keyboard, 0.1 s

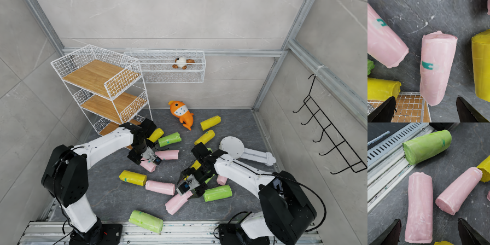R 5 701 201, -62 72 -31, -59 -16 79, 70. L -206 713 375, -9 99 13, -54 6 -84, 78. Camera 801, 0 77 64, 100 0 0

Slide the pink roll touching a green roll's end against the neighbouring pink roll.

R> x1 L> x1
